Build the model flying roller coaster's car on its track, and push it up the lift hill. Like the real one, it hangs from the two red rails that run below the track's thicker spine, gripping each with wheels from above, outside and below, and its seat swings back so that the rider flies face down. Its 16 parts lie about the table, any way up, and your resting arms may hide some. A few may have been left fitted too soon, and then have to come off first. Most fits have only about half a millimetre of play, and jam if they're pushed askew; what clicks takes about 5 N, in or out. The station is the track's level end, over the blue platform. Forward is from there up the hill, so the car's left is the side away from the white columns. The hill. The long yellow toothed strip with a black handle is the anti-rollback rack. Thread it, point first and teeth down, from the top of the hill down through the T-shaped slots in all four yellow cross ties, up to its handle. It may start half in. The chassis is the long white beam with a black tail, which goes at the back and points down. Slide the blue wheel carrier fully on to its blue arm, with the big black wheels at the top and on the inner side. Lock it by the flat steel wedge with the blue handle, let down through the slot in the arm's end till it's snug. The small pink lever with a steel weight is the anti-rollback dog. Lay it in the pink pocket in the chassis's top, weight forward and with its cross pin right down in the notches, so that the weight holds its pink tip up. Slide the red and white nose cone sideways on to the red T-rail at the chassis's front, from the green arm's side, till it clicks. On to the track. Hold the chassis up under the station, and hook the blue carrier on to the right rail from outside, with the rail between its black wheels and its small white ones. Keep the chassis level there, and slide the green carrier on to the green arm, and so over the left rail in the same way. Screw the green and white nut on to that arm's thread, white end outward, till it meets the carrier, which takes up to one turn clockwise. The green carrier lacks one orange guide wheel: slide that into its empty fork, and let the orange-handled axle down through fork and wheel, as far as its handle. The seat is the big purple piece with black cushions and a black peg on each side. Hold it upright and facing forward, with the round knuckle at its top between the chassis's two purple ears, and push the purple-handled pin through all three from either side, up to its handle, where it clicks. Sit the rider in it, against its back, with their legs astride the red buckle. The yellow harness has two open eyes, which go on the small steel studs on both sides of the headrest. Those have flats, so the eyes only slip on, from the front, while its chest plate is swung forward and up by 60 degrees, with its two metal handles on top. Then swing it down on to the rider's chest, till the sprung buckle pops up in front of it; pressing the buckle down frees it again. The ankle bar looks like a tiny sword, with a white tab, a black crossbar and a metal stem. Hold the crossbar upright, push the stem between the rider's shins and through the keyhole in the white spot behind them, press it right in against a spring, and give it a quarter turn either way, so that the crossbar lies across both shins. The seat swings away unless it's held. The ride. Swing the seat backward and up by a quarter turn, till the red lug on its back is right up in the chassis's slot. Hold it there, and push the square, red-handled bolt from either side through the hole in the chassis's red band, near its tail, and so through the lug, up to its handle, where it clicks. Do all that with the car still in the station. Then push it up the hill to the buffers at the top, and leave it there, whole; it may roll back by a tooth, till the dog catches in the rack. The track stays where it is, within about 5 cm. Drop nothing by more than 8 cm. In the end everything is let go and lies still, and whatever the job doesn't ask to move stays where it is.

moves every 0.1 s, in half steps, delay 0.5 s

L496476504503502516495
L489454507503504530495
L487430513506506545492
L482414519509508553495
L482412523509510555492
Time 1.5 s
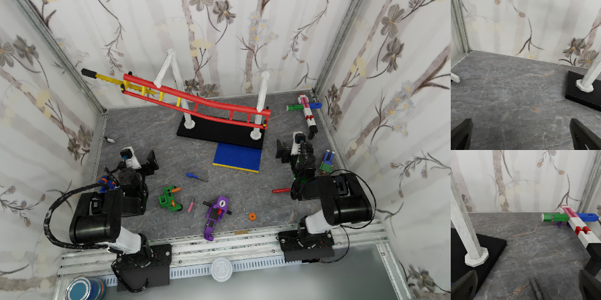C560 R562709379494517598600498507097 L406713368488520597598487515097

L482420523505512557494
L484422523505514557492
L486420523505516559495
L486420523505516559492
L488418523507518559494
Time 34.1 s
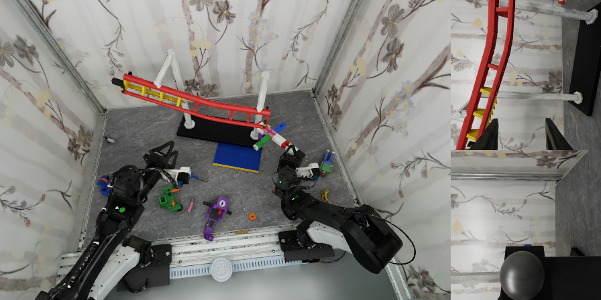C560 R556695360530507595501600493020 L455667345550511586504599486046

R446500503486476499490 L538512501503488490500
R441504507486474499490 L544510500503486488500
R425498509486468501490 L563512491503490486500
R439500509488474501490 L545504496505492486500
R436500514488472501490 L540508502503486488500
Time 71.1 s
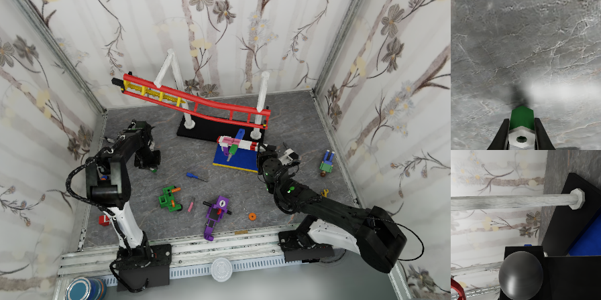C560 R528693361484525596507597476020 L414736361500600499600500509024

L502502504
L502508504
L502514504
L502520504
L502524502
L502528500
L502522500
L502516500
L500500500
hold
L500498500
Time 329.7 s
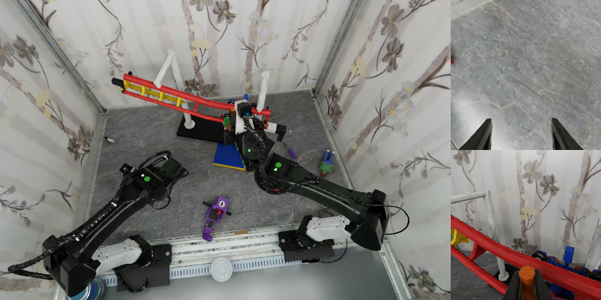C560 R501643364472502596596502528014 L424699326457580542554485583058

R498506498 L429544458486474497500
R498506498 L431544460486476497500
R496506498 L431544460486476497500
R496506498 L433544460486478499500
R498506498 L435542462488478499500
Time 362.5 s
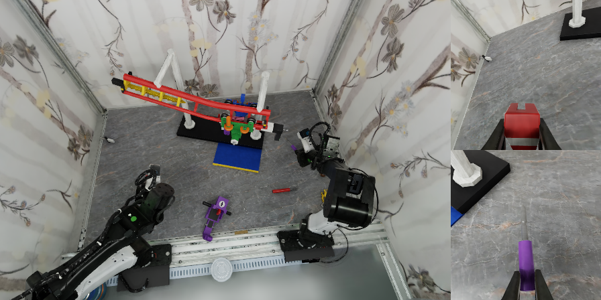C560 R573727375471569567591499541015 L425701333471547583591539510032

L561464532511548529490
L568468530509550531490
L570468530511550531490
L572470528513552533490
L574470529515552533490
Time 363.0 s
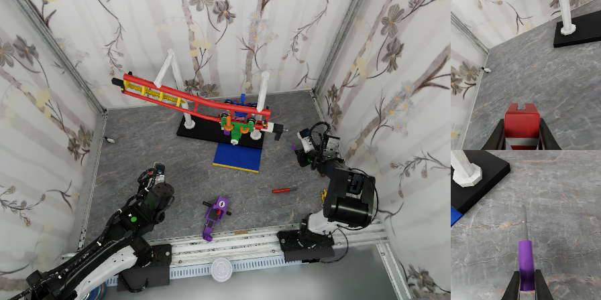C560 R573727375471569567591499541015 L429696336477541588588548501032

L574472529517552534490
L576470529519550532490
L574466527521550532490
L574464527523550530490
L572460524525550530490
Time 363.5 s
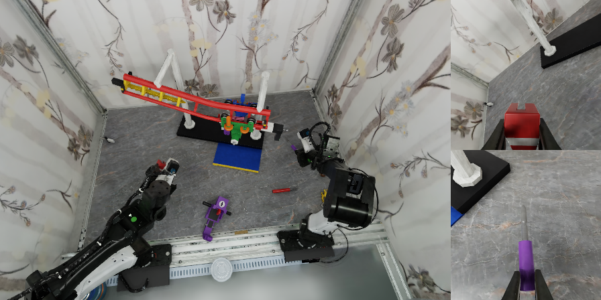C560 R573727375471569567591499541015 L439689341495531595574565483032

L576458523528550529490
L578454521530550527490
L578446521532550525490
L579440519536548523490
L581432517538548521490
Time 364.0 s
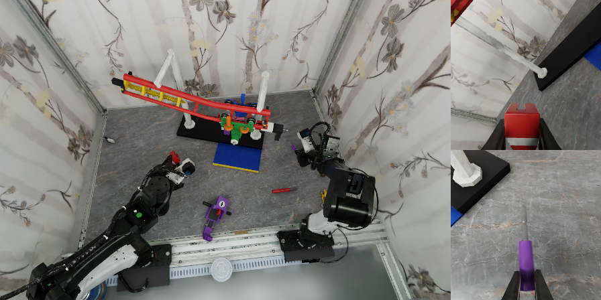C560 R573727375471569567591499541015 L450685346513524596554580473032

L583426515542550520490
L583426515542550520490
L581428513545548518490
L584432509547548518490
L580436505545546516490
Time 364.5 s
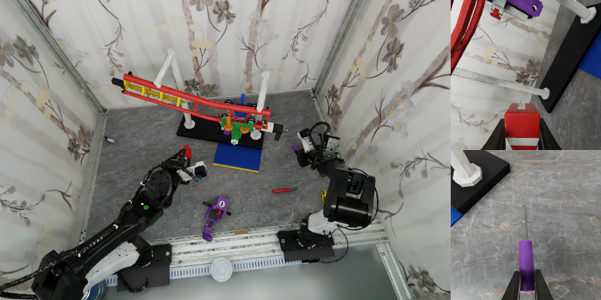C560 R573727375471569567591499541015 L463682351535518592526593472032

L560442499537538511490
L550444502534532507490
L542450506528526502490
L541458510524524502490
L530468505518520500490
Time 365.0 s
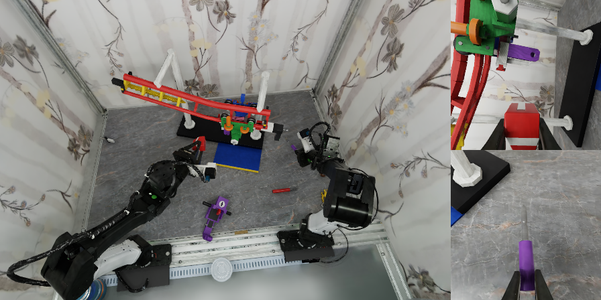C560 R573727375471569567591499541015 L474677355553510584507599484032

L522470506514514497490
L515472507512512495490
L515474511510510495490
L513476515508508495490
L513476515507508495490
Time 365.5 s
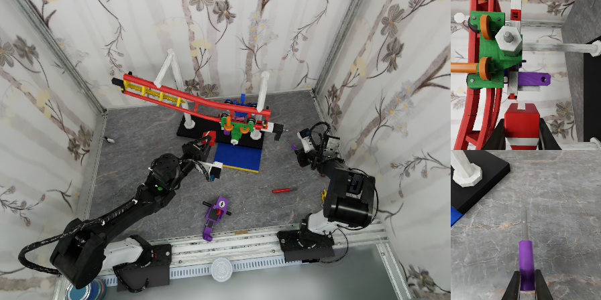C560 R573727375471569567591499541015 L482672357564503577498600497032

L511476513507508495490
L509478507507508495490
L508480501507508495490
L508482499507508495490
L508480499507508495490
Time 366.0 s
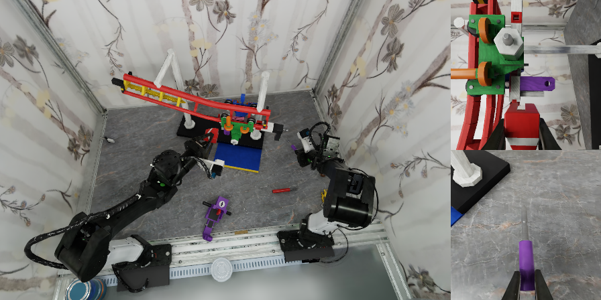C560 R573727375471569567591499541015 L484672360566502575497600500032

L506482499507508495490
L506482499505508494490
L506482499505508494490
L508484499505508494490
L508484499505508494490
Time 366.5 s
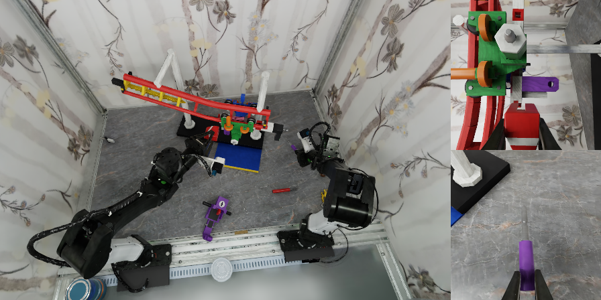C560 R573727375471569567591499541015 L484671361566501575497600501032

L506482499505508494490
L506482499505506494490
L506482499505506494490
L506482499505506494490
L506482499505506494490
L506482499505506494490
L506484499505506494490
L504488498502506496490
L502494500
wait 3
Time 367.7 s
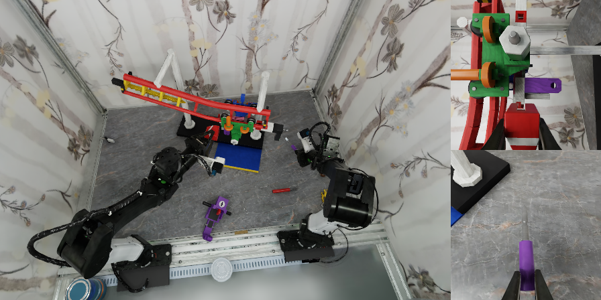C560 R573727375471569567591499541015 L485670361567500574498600502032

hold
hold
L497502508
L493502513500498500490
L493500515
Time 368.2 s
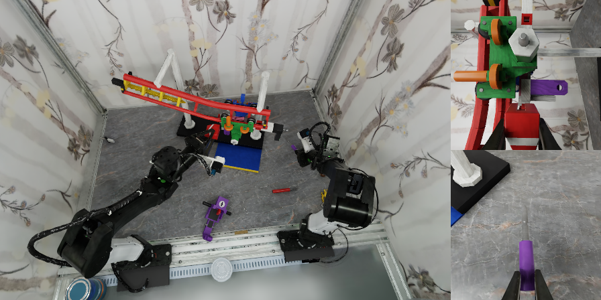C560 R573727375471569567591499541015 L485668361568498573499600503032

L495500514
L497496514
L499496512
L499496512
L503496512
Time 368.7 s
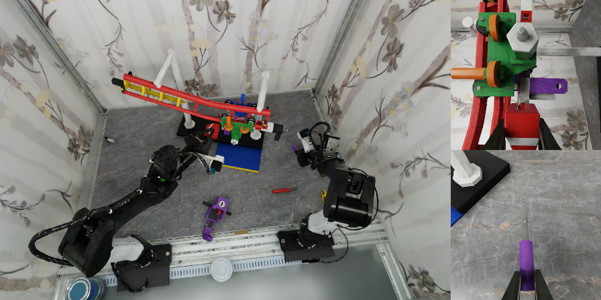C560 R573727375471569567591499541015 L484669363568499574499600502032

L501496510
L501498506
hold
hold
hold
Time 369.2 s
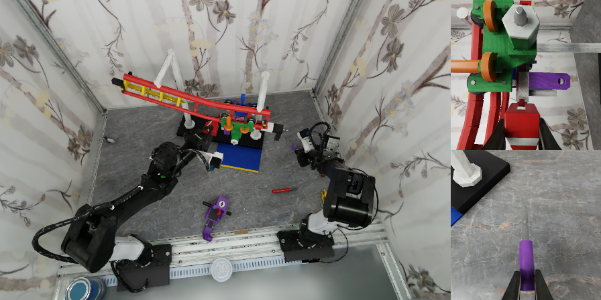C560 R573727375471569567591499541015 L484669366568499574499600502032

L501498506
L503498510
L503498510
L503498512
L503496514
L501496512
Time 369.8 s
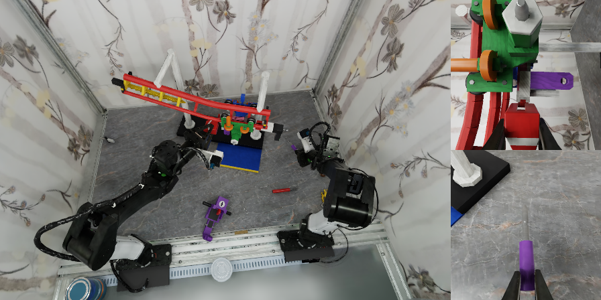C560 R573727375471569567591499541015 L484669366568498573499600503032

L499496514
L499496516
L499496514
L499496514
L501496514
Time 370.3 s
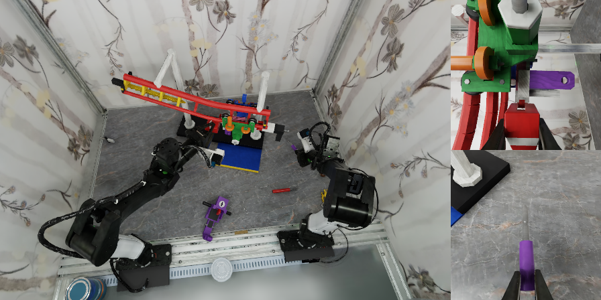C560 R573727375471569567591499541015 L485669369569499573499600502032

L501496512
L501496514
L501496514
L501496512
L501496514
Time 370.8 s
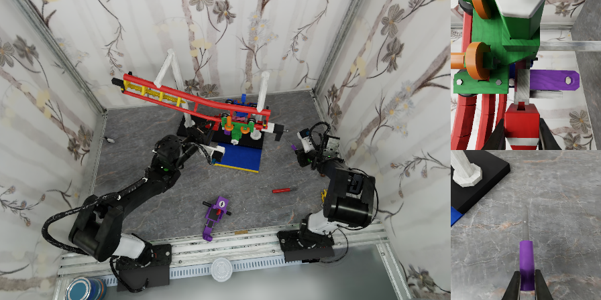C560 R573727375471569567591499541015 L486669371568499573499600502032

L501496516
L499496514
L496496518
L494494522
L494494520
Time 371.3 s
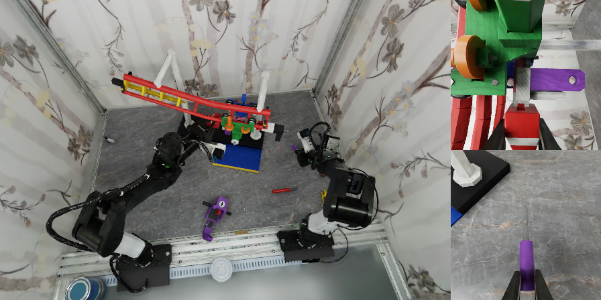C560 R573727375471569567591499541015 L487669373569499572499600502032

L495494516502494500490
L493496511502494500490
L491496509502494500490
L491496509502494500490
L491496509502494500490
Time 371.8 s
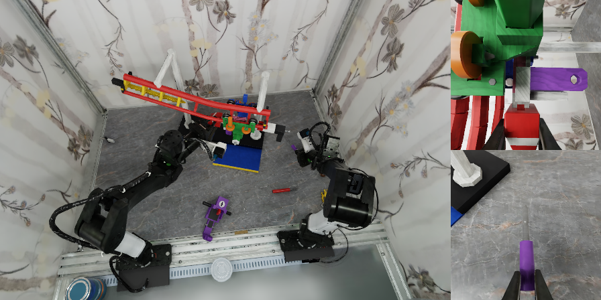C560 R573727376471569567591499541015 L488669375570499571499600502032

L491496509502494500490
L491496509502494500490
L491496509502494500490
L493494509
L493496507
L493496507
L492496505
L492496505
L493496505
L494496503
L496496504
L496496504
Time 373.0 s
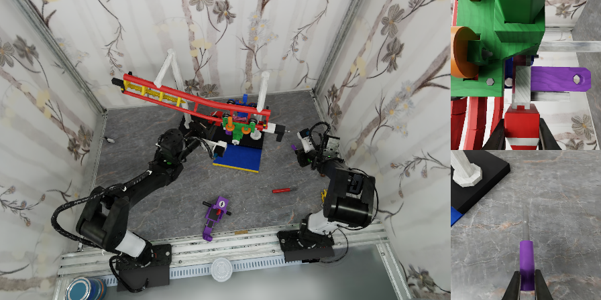C560 R573727376471569567591499541015 L488669376570499571499600502032

L496496504
L496496504
L496496504
L496496504
L496496504
L496496504
L498496502
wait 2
L500496504
L501496506502500500490
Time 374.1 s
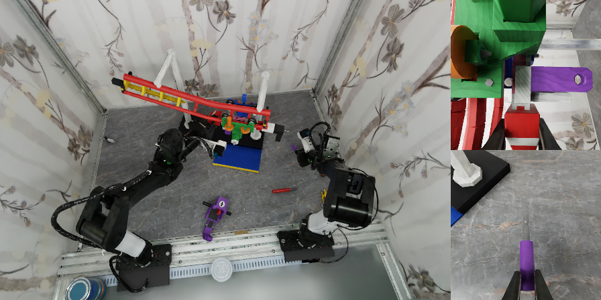C560 R573727376471569567591499541015 L487669376569499572499600502032

L501496510
L503498510
L503496512502502498490
L503496516
L500500500500500500490
L500500500
L496500500
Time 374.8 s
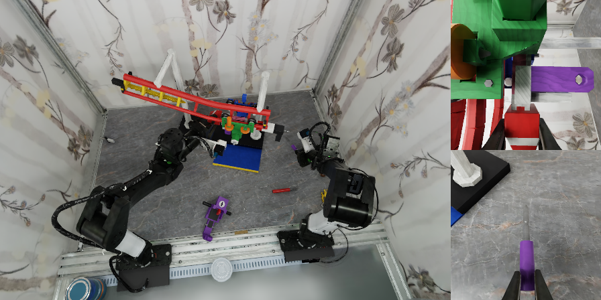C560 R573727376471569567591499541015 L487669377569499572499600503032

L494500497
L494500495
L495500493
L493500493
L491500491
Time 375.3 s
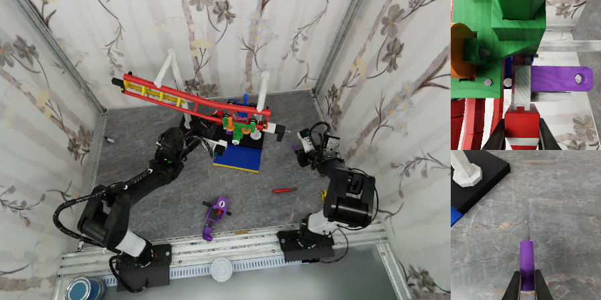C560 R573727376471569567591499541015 L488669377570499571499600503032

L491500489
L489500487
L491500487
L491500487
L491502487
L491500487
L491500487
L491500487
L491500487
L491500483
L494502481
L498502480
L504502476500508500490
L506502474500510500490
L508502473500510500490
L510502473500512500490
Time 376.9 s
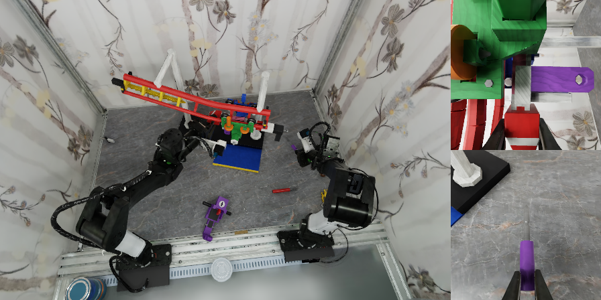C560 R573727376471569567591499541015 L486669376568499573499600503032

L514502473500514500490
L516502475500516500490
L518502476500516500490
L518502476500516500490
L518502476500516500490
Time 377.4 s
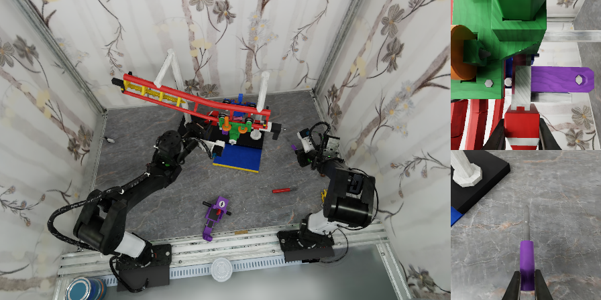C560 R573727376471569567591499541015 L484669376565499576499600503032

L518502476500516500490
L518502476500516500490
L518502476500516500490
L520502476500516500490
L520502478500516500490
L522502480500516500490
L522502480500516500490
L522502480500516502490
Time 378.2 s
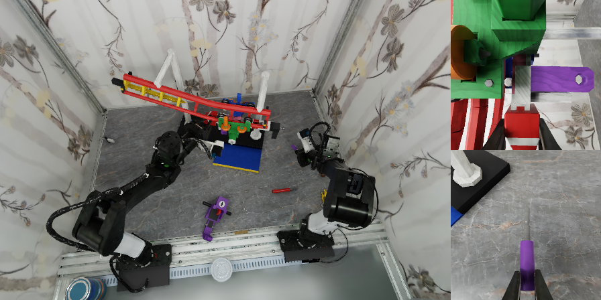C560 R573727376471569567591499541015 L483669376564499577499600503032

L522502480500516500490
L528502478500514500490
L534502479500514500490
L540502477500514500490
L546502478498512500490
L544502478498514500490
L546502480498514500490
L550502480498514500490
L550502480498514500490
L546502482500514500490
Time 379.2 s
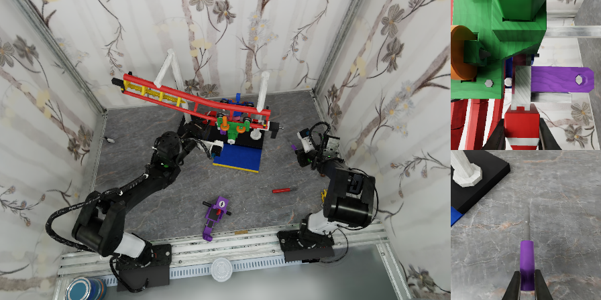C560 R573727376471569567591499541015 L483669376563498578499600503032

L544502484500516500490
L542502484500516500490
L542502484500516500490
L542502484500516500490
L542502484500516500490
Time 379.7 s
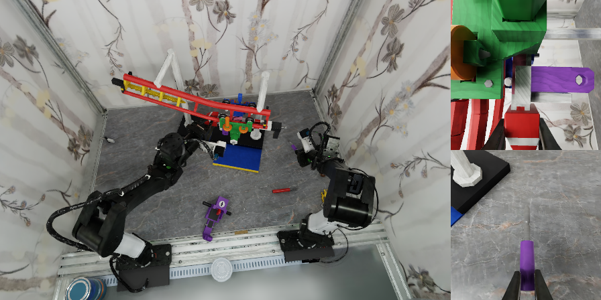C560 R573727376471569567591499541015 L484669375562498578499600503032

L542502484500516500490
L542502484500516500490
L543502488500516500490
L543502492500516500490
L545502496500516500490
L542502500500516500490
L540500505500516500490
L535500509500514500490
L532502507500512500490
L528502506500508500490
L524502506500508500490
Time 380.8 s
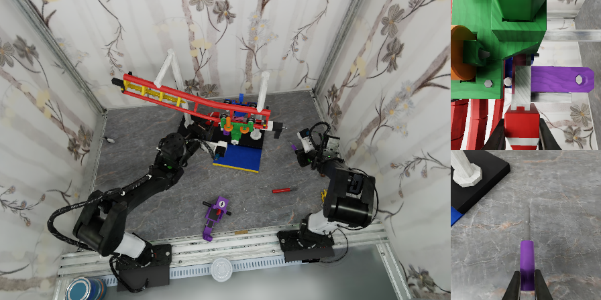C560 R573727376471569567591499541015 L486669375563498578499600503032

L524502506500508500490
L524502506500506500490
L522502506498506500490
L522502506498506500490
L522502506500506500490
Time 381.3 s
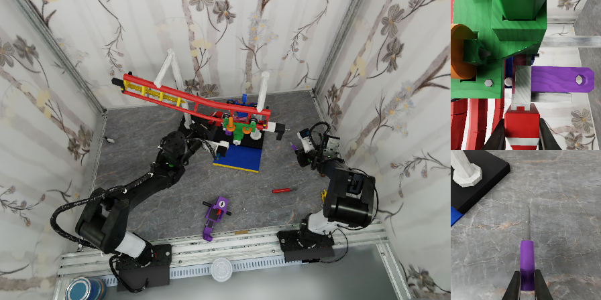C560 R573727376471569567591499541015 L488669375565498576499600503032

L522502506498506500490
L522502506498506500490
L522502506500506500490
L522502506498506500490
L522502506498506500490
L522502506500506500490
L522502506498506500490
L522502506498506500490
L522502506498506500490
L522502506498506500490
L522502506498506500490
L520502504
L510502503
L502502504
L500502504
L500502504
L500502504
L500500504500500502490
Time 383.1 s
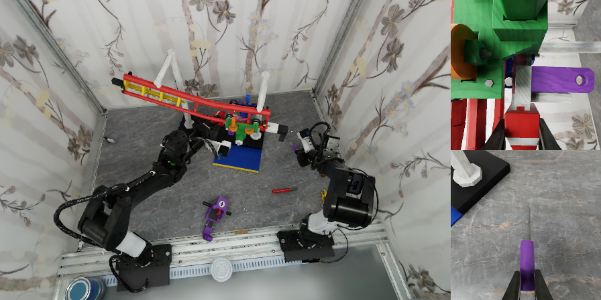C560 R573727376471569567591499541015 L491669376568498574500600503032

L498498504
L498496504500500502514
L498496504500498502505
L498496502
L496486502
L496490502
L496490502
L496490502
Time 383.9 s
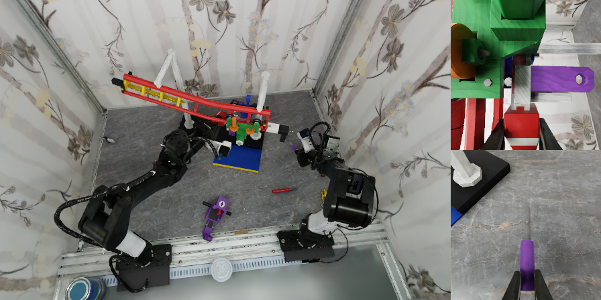C560 R573727376471569567591499541015 L491670376568501573498600501040

L479492484
L465494469
L452498452
L445502439
L453528438487498509500
L465554439471498515500
L474578435456496522500
L476612436441494529500
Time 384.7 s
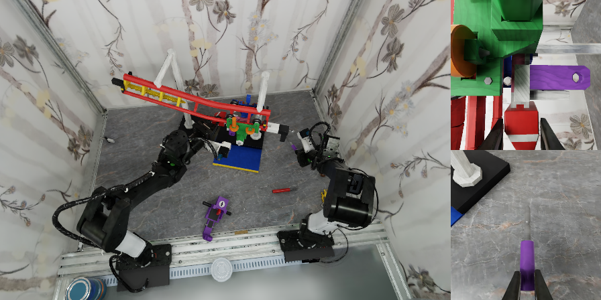C560 R573727376471569567591499541015 L489668372568499573499600502036

L480642432431494534500
L476656432424492538500
L472654431424490538500
L468644427427490536500
L466628425431488534504
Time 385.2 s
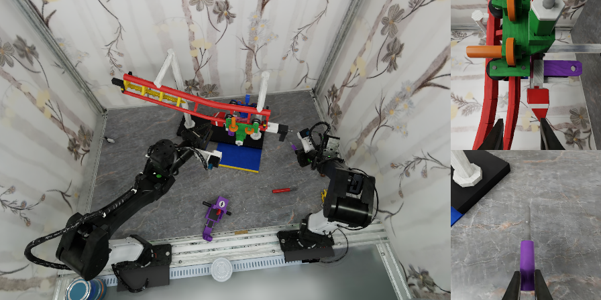C560 R573727376471569567591499541015 L483664361568504573497600497036

L465614423435488534500
L463608420435490532500
L461608418435490532500
L459608414435490534500
L460606410435490534500
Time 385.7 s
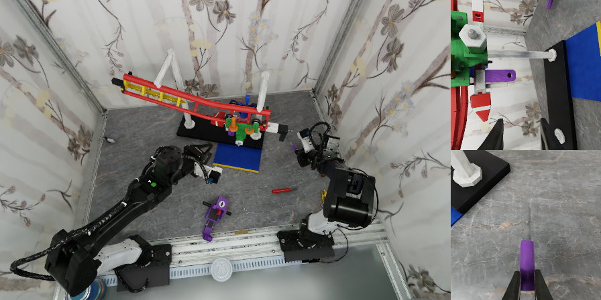C560 R573727376471569567591499541015 L481683349563541566480591463037

L460606410435490534500
L456608410435488536500
L460588428449490530500
L460578430453492528500
L464568435456494526500
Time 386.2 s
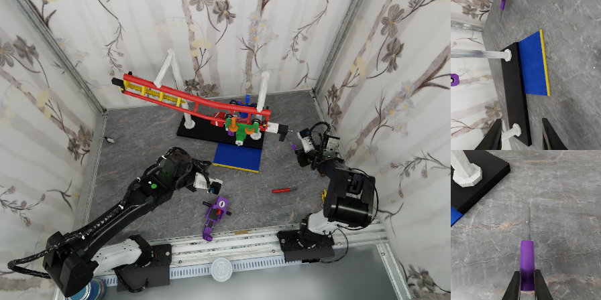C560 R573727376471569567591499541015 L479694338555565553471574439039

L468568433456494526500
L471556441462496521500
L471550443466496519500
L471544445468498517500
L473544447468498517500
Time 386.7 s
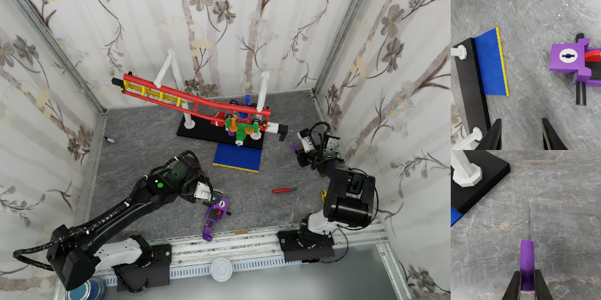C560 R573727376471569567591499541015 L476706327542584534466549420039

L474544450468498517500
L474540452471498515500
L476538452473500516500
L474536452473500516500
L474536452473500516500
